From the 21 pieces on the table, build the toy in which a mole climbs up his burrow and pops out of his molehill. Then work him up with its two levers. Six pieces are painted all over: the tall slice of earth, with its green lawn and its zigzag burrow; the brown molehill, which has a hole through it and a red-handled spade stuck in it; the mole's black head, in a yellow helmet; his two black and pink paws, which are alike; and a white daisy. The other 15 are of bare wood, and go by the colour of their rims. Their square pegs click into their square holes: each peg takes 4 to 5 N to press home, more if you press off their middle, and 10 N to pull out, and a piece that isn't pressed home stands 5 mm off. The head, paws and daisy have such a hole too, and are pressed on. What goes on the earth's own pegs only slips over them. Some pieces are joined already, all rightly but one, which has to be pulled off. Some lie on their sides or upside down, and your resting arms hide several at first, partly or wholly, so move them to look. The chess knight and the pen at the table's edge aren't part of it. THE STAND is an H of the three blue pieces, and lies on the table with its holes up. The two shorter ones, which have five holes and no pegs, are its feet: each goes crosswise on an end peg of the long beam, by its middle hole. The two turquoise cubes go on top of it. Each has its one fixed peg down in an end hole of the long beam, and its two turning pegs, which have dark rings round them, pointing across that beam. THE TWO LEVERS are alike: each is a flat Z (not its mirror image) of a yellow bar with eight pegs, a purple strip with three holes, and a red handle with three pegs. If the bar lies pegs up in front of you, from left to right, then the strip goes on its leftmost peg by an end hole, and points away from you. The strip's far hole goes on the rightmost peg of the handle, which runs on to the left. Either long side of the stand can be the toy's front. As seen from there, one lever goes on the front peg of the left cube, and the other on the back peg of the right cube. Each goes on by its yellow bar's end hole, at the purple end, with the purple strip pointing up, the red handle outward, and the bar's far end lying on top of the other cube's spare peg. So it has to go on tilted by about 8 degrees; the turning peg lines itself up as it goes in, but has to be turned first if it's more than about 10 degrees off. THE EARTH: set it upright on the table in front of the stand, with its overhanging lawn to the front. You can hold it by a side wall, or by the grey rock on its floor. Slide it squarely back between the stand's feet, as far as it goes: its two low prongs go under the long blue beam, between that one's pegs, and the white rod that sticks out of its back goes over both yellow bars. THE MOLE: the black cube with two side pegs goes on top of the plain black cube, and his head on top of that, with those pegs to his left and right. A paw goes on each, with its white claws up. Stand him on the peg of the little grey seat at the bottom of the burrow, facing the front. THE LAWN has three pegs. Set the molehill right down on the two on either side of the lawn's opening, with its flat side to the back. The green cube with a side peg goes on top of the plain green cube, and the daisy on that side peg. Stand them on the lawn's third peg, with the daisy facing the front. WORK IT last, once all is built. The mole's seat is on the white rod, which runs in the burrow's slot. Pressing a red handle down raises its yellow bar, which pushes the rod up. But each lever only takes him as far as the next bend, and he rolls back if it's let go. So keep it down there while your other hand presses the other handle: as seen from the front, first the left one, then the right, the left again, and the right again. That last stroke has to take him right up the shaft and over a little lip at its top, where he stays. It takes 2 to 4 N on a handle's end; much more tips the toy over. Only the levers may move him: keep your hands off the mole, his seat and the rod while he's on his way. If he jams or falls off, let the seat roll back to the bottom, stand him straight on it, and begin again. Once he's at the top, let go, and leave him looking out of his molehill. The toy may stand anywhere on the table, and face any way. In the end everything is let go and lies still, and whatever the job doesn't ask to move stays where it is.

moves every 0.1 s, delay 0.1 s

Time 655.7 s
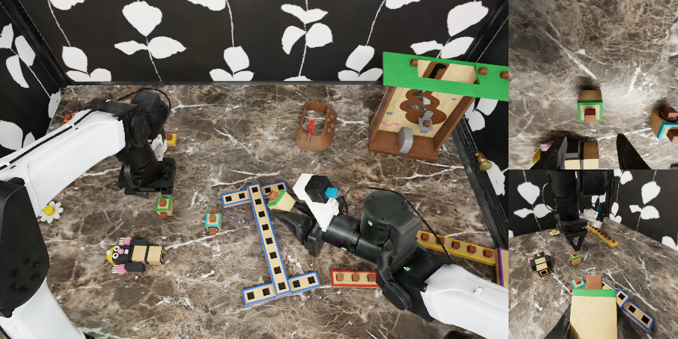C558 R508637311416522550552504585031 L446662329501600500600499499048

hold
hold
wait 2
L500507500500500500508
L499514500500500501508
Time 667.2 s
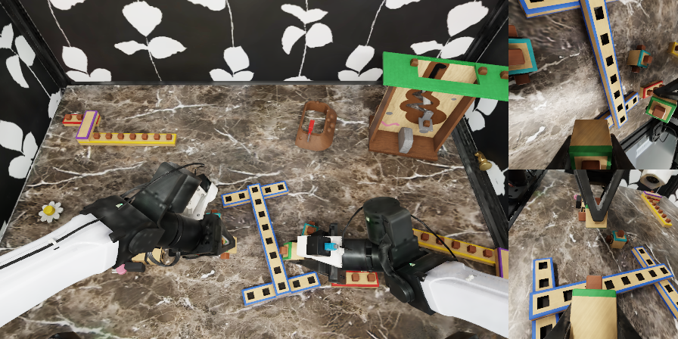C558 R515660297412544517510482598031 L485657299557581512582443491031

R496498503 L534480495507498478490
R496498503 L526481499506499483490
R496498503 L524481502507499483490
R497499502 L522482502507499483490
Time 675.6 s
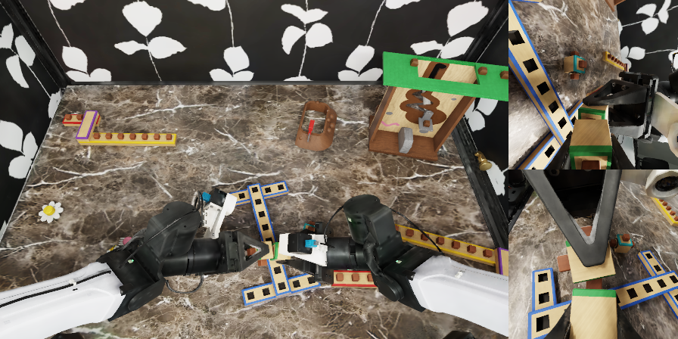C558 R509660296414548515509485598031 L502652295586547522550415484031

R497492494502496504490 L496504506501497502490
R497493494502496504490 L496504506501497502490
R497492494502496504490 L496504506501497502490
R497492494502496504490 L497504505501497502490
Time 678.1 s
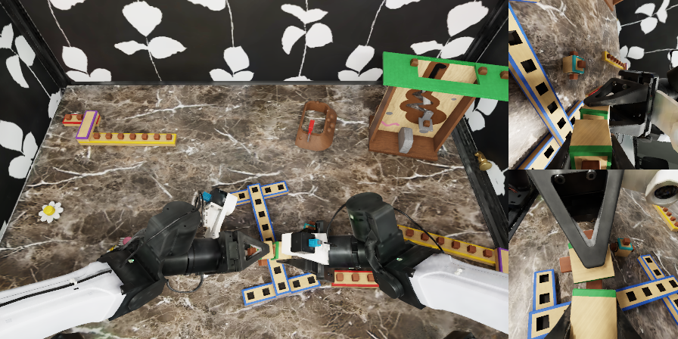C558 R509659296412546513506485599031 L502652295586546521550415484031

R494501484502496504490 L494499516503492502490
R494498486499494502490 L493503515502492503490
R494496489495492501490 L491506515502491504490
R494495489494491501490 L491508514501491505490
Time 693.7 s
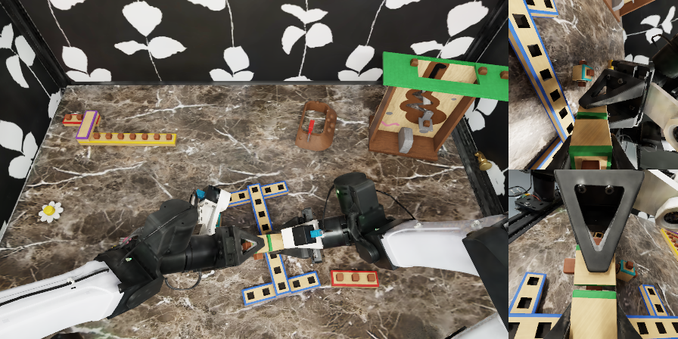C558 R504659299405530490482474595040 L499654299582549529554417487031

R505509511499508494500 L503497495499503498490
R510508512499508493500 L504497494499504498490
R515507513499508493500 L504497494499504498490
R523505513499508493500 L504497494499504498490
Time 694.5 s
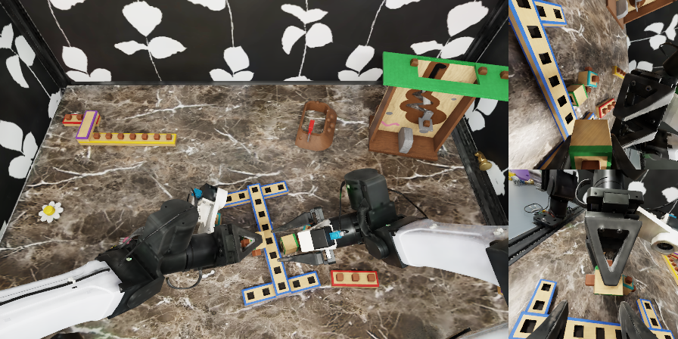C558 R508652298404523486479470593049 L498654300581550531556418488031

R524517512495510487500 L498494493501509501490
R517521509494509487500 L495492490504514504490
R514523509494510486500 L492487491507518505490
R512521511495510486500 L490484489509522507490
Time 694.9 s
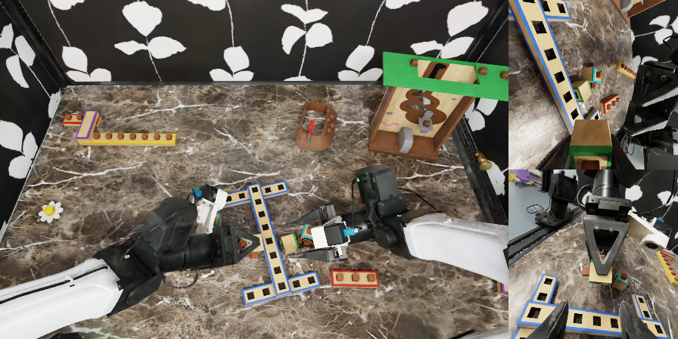C558 R512651298404522485479469593049 L497655300580553528558420485031

R512521512495511486500 L489486487510526509490
R512520513496511487500 L489490484510528511490
R512520513496511487500 L488494482509529512490
R512521513496511487500 L489496481508529512490
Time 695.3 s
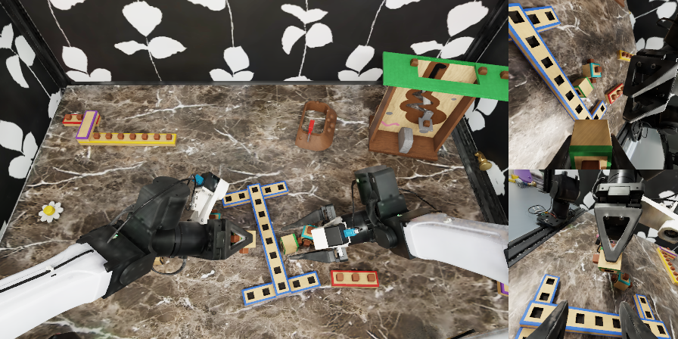C558 R512651298404522485478469593049 L493651300579558519561428467031

R512521513496511487500 L489498481508529512490
R512521514496511486500 L489501482507529512490
R512521513495511486500 L489503483507529512490
R512521514495511486500 L490502484507529511490
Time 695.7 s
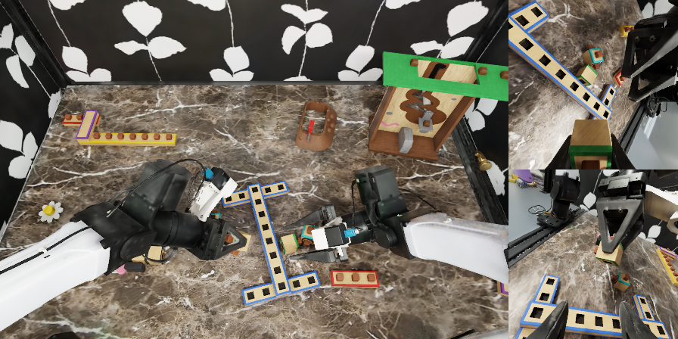C558 R512651298404522485478469592049 L490650299573568508560441446031

R512521514496511486500 L491501485507528511490
R512521514496511487500 L492501486507528511490
R512521514496511487500 L491502488507527511490
R512521514495511487500 L491503489507526512490
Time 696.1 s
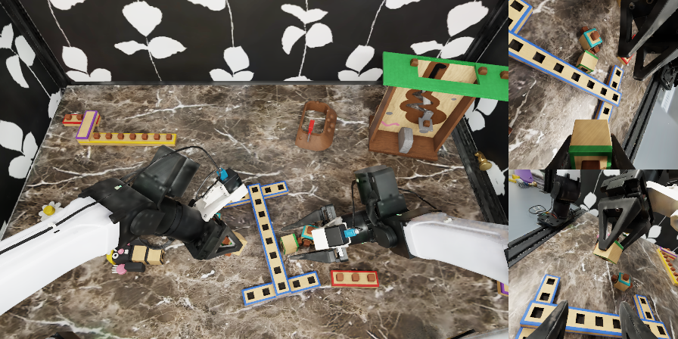C558 R512651298404522485478469592049 L489650298565576498551454427031

R511521514495511486500 L491504489507526512490
R511522514495511486500 L492504489507526513490
R511522514496511486500 L493504489507526513490
R511522514495512486500 L494505489507527513490
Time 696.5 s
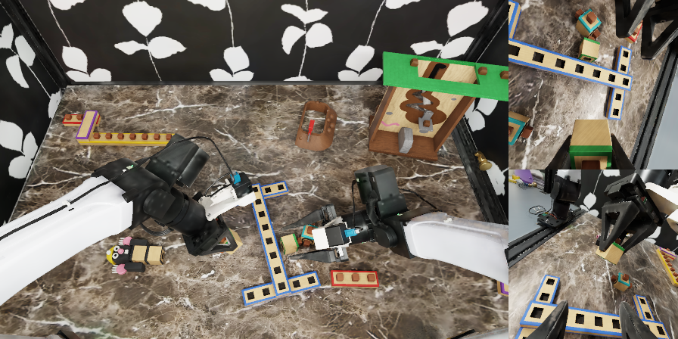C558 R512651298404522484478469592049 L487652299554584493539468414031

R511522514495512486500 L493505490507526513490
R512522513495512486500 L493505491507526513490
R512522513495511486500 L493504491507525513490
R512522513495511486500 L493504491506525513490
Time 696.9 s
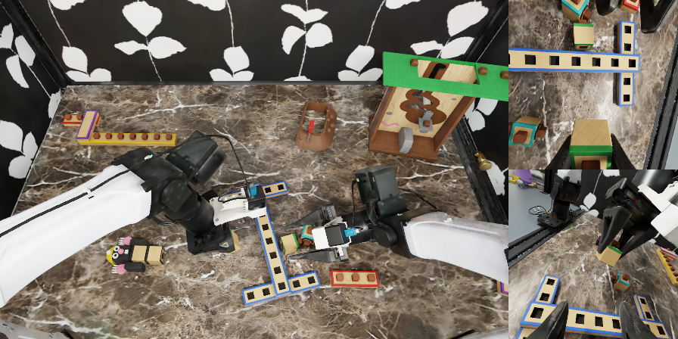C558 R512651298404522484478469593049 L486654299540591491521481404031

R512522513495511486500 L492504492506525513490
R511522514496511486500 L492504492506525513490
R511522514496511486500 L491504492506525514490
R511522514496512486500 L491503492506525514490
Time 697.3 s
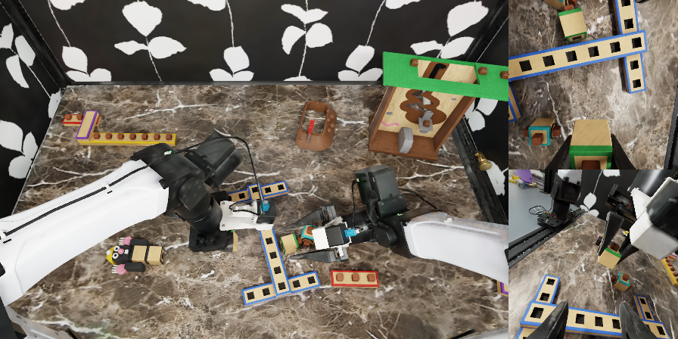C558 R512651298404522484478469592049 L485655300527596493500493400031

R511522514495512486500 L491503493506525514490
R512522514495512486500 L490503493505524514490
R512522513495511486500 L489502493505523514490
R512522513495511486500 L489502492504521513490
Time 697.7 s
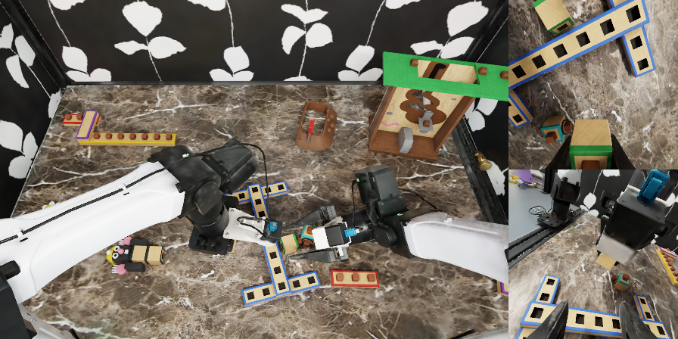C558 R512651298404522484478469593049 L484657301513599499479502402031

R511522513495511486500 L490502492504519512490
R511522514496511486500 L492505492501514509490
R511522514495512486500 L493508492499510506490
R511522514496512486500 L494511492497506505490
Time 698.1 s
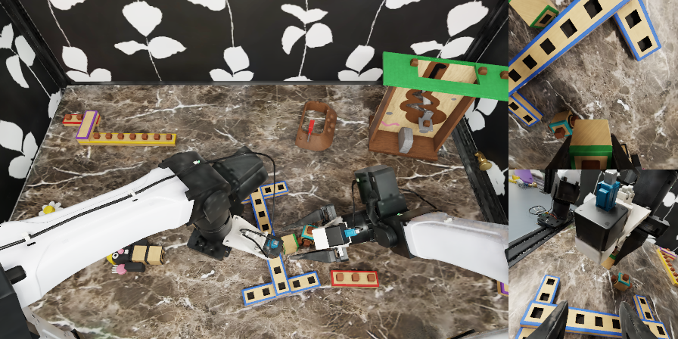C558 R512651298404522484478469592049 L483657301504600505463507407031

R512522514495512486500 L495513491496505504490
R512522513495511486500 L495514489496504503490
R512522513495511486500 L496514488495503502490
R511522513495511486500 L496513488495503502490
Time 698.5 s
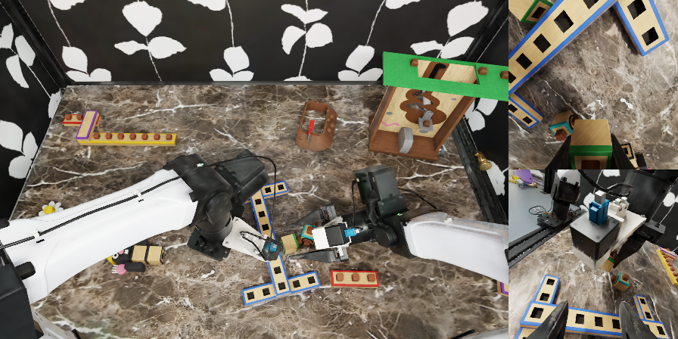C558 R512651298404522484478469592049 L482660302502600506461507408031

R511522514495511486500 L498509489496502501490
R511522514495512486500 L497508489495502501490
R511522514495512486500 L497507489495502502490
R512522514495512486500 L497506489495502502490
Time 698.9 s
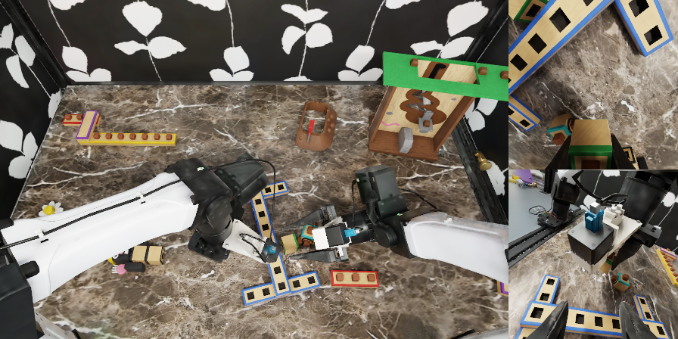C558 R512651298404522484478469592049 L482661302502600507460507409031

R512522513495511486500 L497505488495502502490
R512522513495511486500 L497505488495502502490
R511522513496511486500 L497504488495502501490
R511522514496511486500 L497504488495502501490
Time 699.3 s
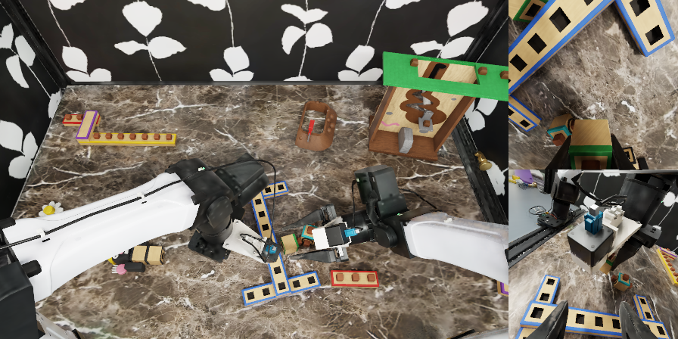C558 R512651298404522484478469593049 L482661302502600507460507409031

R511522514496512486500 L497504488495502501490
R511522514496512486500 L496504488494502502490
R511522513495511486500 L496504487494502502490
R512522513495511486500 L496504488495502502490
R512522513495511486500 L496504488495502502490
R500500500500500500500 L500500500500500500490
hold
R502503503
R505512509498506493500 L499500497
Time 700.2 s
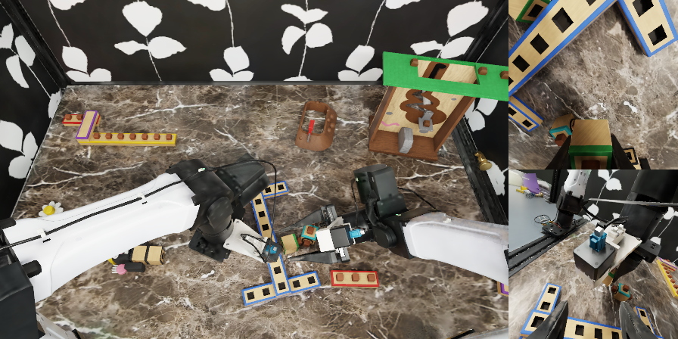C558 R512647295403515479475466591049 L482661302502600508460509409031

R505517512498509490500 L499500497
R505519513497510488500 L500500499500500500490
R506520514497510488500 L500500500
R506521513496511487500
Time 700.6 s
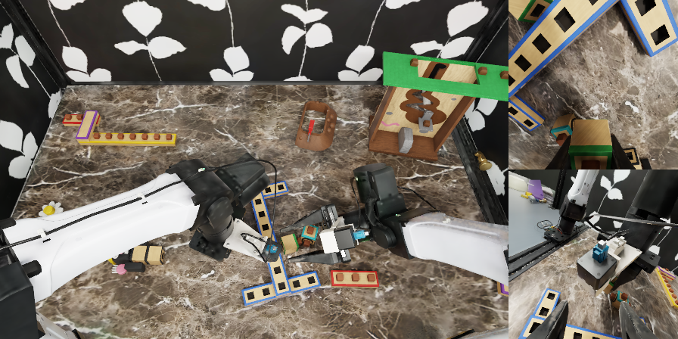C558 R511645295403512477474463589049 L482661303502600509460509409031

R506521513496511487500
R506522514496511487500 L499500498
R506522513495511487500 L499500497
R506522513495511487500 L499500497
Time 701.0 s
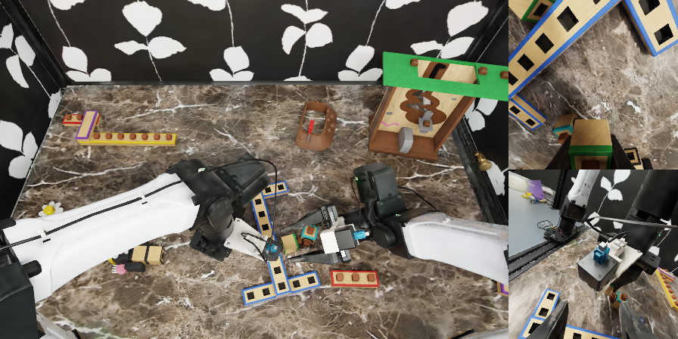C558 R511645295403511477474462589049 L483661303502599510460510409031

R506522513495511487500 L499500497
R506522513495511486500 L499500498
R506522513494511486500 L499500498
R506522513495511487500 L499500498
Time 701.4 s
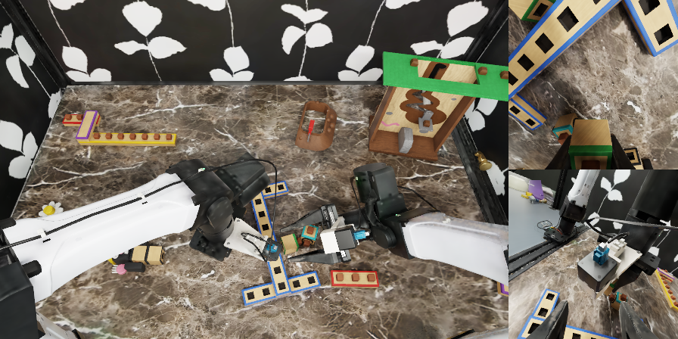C558 R511645295403511477474462589049 L483661303502599510460510409031

R505521513496511487500 L499500497
R505521513496511487500 L499500497
R505522513496510487500 L499500497
R505522513497511487500 L499500498
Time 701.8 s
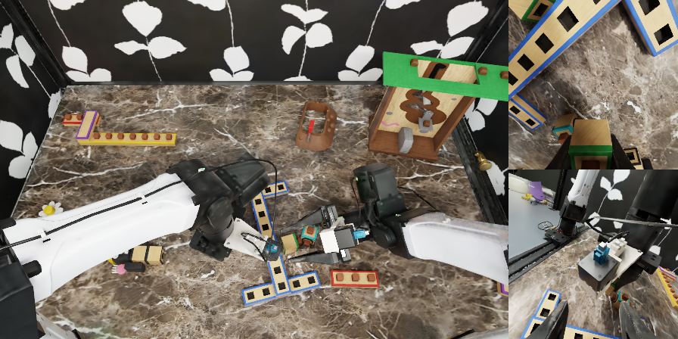C558 R511645295403511476474464590049 L483661303502599510460510409031

R505521513497510487500 L499500498
R500500500500500500500 L499500498
L500500497
R500502502 L500500497
R501509507500505494500 L500500498
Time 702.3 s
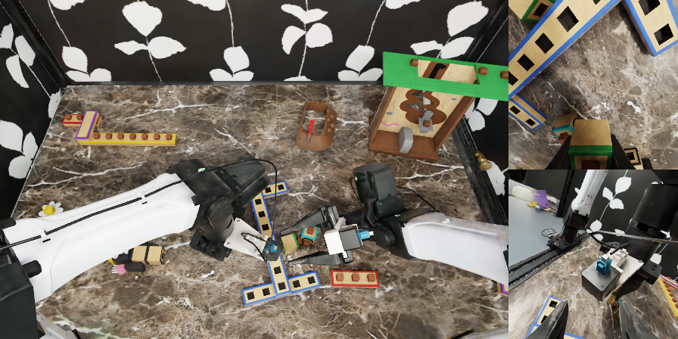C558 R511643293404506472472462588049 L483661303502599510460510409031

R501513510499507492500 L499500498
R500511508499506493500 L499500498
R500506504499503497500 L499500498
R500504502499502498500 L500500497
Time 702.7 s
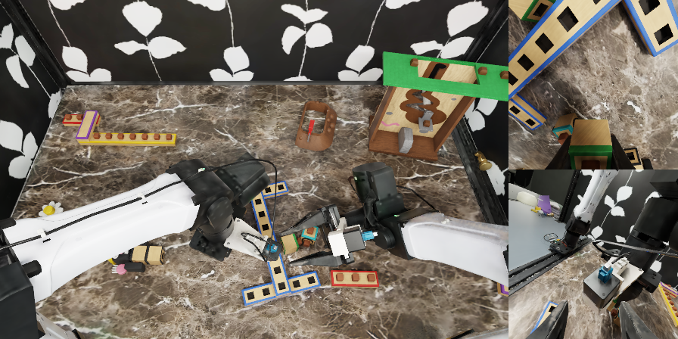C558 R511641292405503469471460587049 L483661303502599510460510409031

R500505503498503497500 L500500497
R501507502496503496500 L500500498
R502508502495504495500 L499500498
R503509502495504495500 L500500498
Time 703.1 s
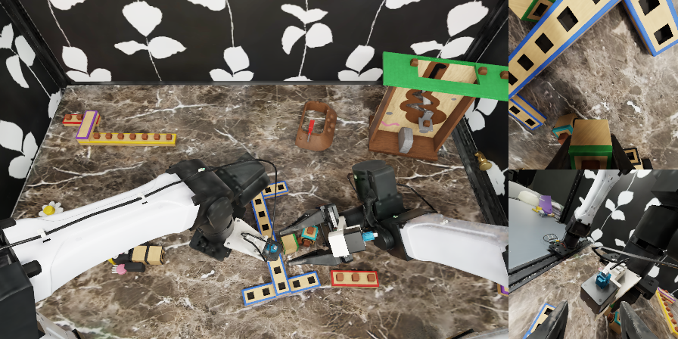C558 R510640292405502468470456585049 L483661303502599510460510409031

R503509502495504495500 L499500498
R503509502495504495500 L500500498
R502509503495504495500 L500500498
R502509503495504495500 L500500498
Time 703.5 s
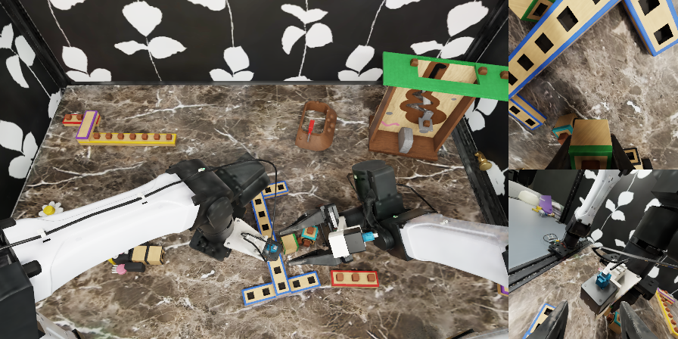C558 R510640292405502468470456585049 L482661303502599510460510409031

R502509503495504495500 L500500498
R502509503494504495500 L499500498
R503509503494504495500 L500500498
R503509503494504495500
R503509502494504495500
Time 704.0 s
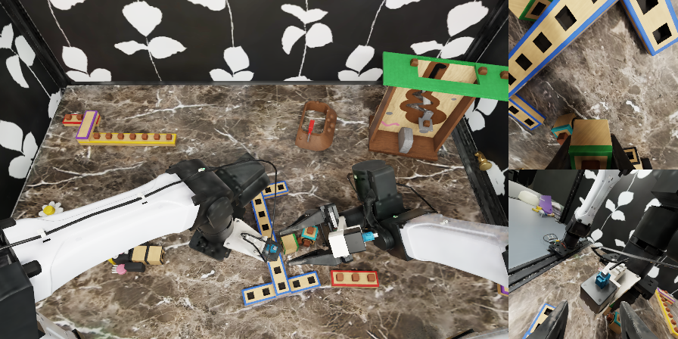C558 R510640292405502468470456585049 L482661303502600510460510409031

R503509502494504495500
R505508503493506494500 L499494493497501500490
R507507503491508493500 L497487488494501501490
R510501502489513491500 L497493487494502501490
R511495502487516489500 L499500489495502500490
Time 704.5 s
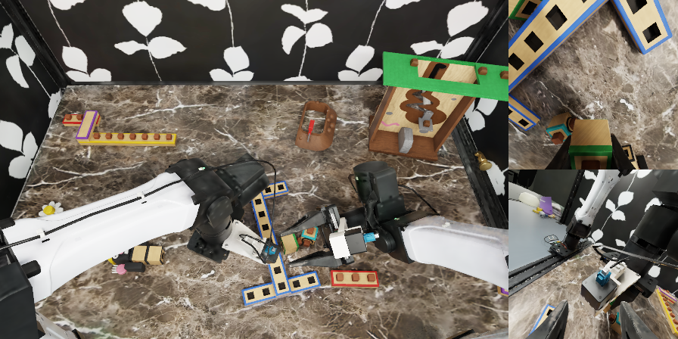C558 R511639290405502468470458586049 L481661301501600506460506409031

R510487505487520487500 L499507492497501500490
R507485510486523485500 L499509494
R505487511484526484500 L499508495
R504491512480528482500 L501506498
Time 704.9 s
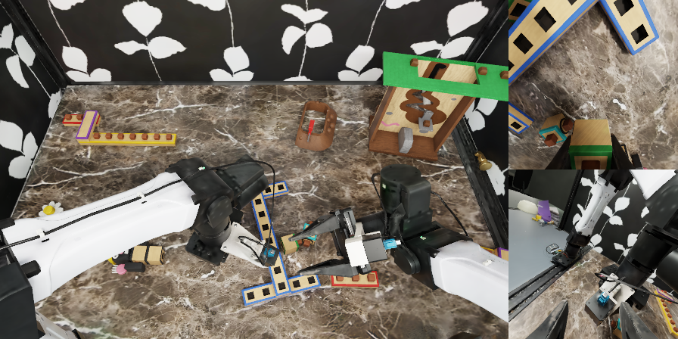C558 R514628285404502472473461588049 L481661299500600503459503409031

R504491512478529482500 L503504499
R503491514477530482500 L503504499
R502495518480528483500 L502503498
R503498521482527484500 L502503498
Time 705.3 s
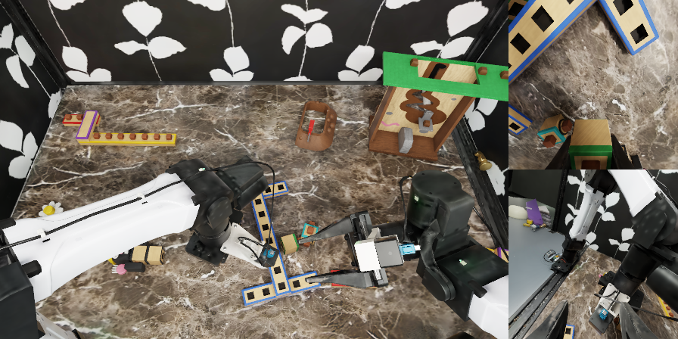C558 R515618280402507482481470594049 L481662299500600503459503409031

R504503523483526485500 L502504498
R504504522484525485500 L502504498
R505504522487524487500 L502503498
R505505522489523487500 L502503498
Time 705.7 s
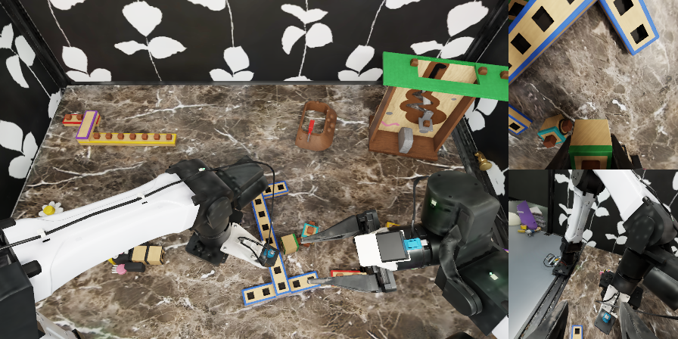C558 R515612278401512489487481597049 L481662299500600503459503409031

R505507523491522488500 L502503498
R505509524492520489500 L502504498
R505509524493520490500 L502504498
R506508524494520490500 L501503498
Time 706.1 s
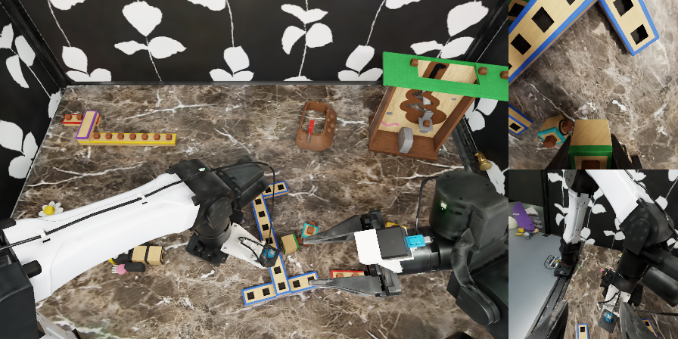C558 R515610277401515493491487599049 L481662299500600503459503409031

R506505523495520490500 L501503499
R506504523496519490500 L501503499
R505507524496518491500 L501503499
R505511525496518491500 L501503499
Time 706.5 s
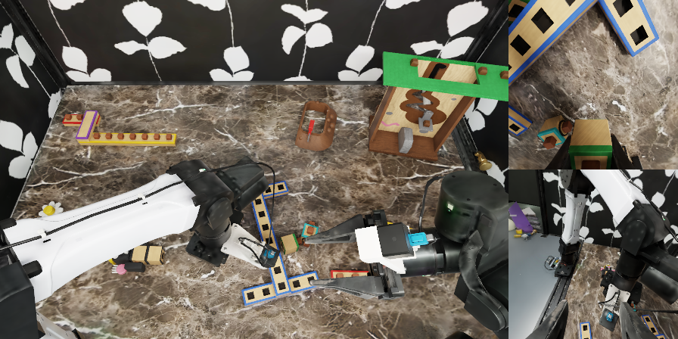C558 R515608277401517496494489599049 L481662299500600503459503409031

R505513525497517492500 L501503499
R505512524498517492500 L501502499
R505512524498517492500
R505512524498516492500
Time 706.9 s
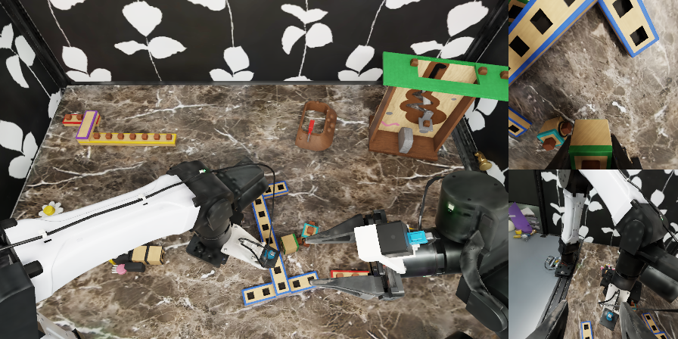C558 R515608277402517496495490599049 L481662299501600503459503409031

R505512525498516492500
R505512525498516492500
R506511524499516493500
R506510524499516493500
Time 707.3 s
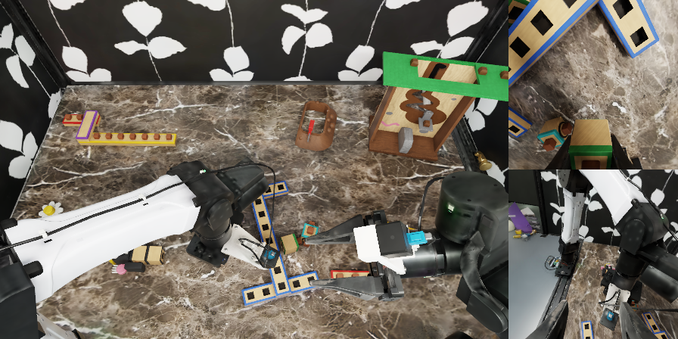C558 R515608277402518496495491599049 L481662299501600503459503409031

R506510524499516493500
R505511525498516492500
R505511525498516493500
R500500500500500500500
R500500500
R500502503
R501507513500508497500
R501509518500511495500
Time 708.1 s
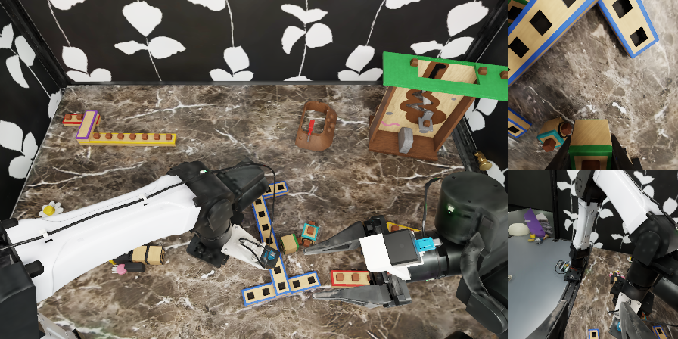C558 R515606272402513487485491598049 L481662299501600503459503409031

R501511520499512494500
R501512521499513494500
R501511520500513494500
R501511521500513494500
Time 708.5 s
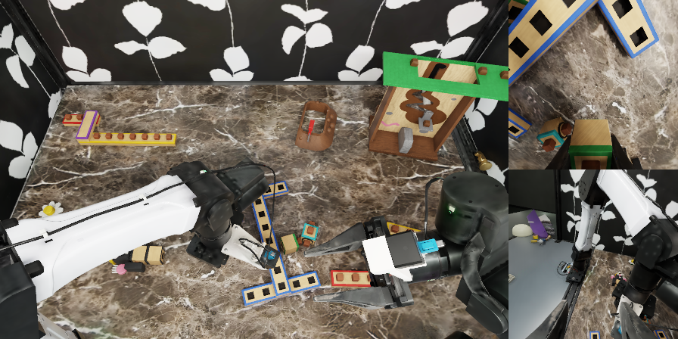C558 R515605271402513485484490598049 L481662299501600503459503409031

R501511521500513494500
R501511521499513494500
R501511521500514494500
R501511521500514494500
R501511522500514494500
R501512523499514494500
R501512523499514494500
R501512522500514494500
R501512522500514494500
R501512522499514494500
R501512522499514493500
R501512522499514493500
R501512522499514493500
R500500500500500500500
hold
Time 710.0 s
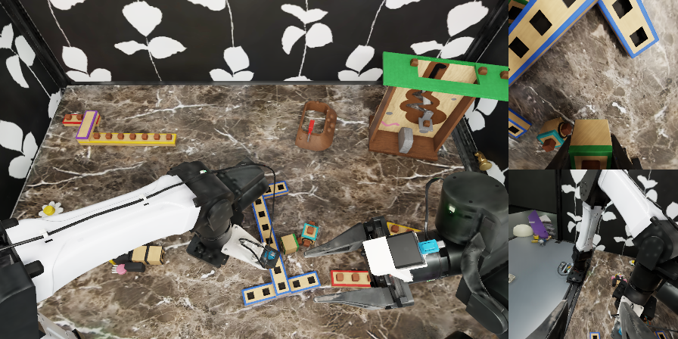C558 R515605271402512484483490598049 L481662299501600503459503409031

R500501502
R499504510501506498500
R499504510501506498500
R499502505500503499500
